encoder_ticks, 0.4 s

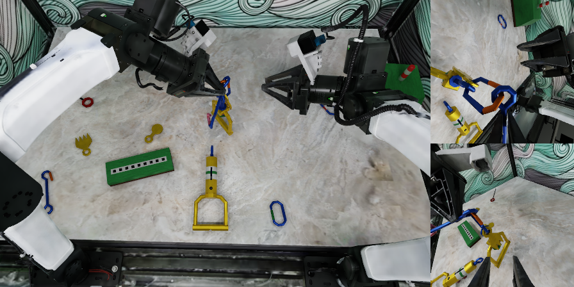R joints 6 90 55 -1 -61 -14, 371 -121 206, 30 91 -28, 87 -38 -30, 24. L joints -29 108 100 -53 43 -27, 336 -8 230, -2 -77 -63, -24 -61 75, 6. Camera -2 -18 698, 42 3 -91, 2 -100 -2
2116,3071,2677,2036,1355,1887,24,1722,3275,3183,1445,2535,1744,6

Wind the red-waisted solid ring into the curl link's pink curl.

2041,3045,2739,1793,1392,1982,24,1714,3277,3178,1462,2535,1746,0
